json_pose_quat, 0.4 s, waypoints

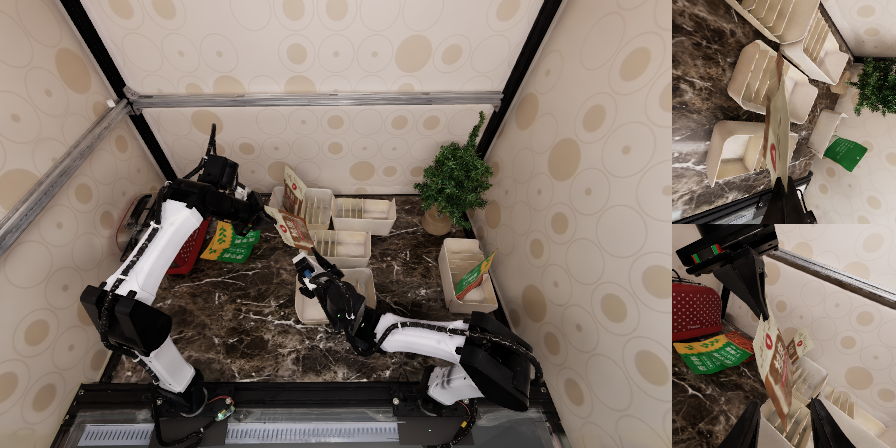R 279 10 265, 88 47 2, 43 -82 38, 37. L 375 110 286, 30 -60 -75, 34 -66 67, 0. Camera -123 -58 889, 63 0 -78, 0 -100 0
{"right": {"position": [0.279, 0.010, 0.265], "rotation": [0.034, -0.632, -0.300, -0.714], "gripper": 0.037}, "left": {"position": [0.375, 0.110, 0.286], "rotation": [0.347, 0.909, 0.217, 0.082], "gripper": 0.000}}

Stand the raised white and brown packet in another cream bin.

{"right": {"position": [0.280, 0.010, 0.276], "rotation": [0.030, -0.629, -0.295, -0.718], "gripper": 0.038}, "left": {"position": [0.373, 0.102, 0.303], "rotation": [0.378, 0.901, 0.198, 0.081]}}
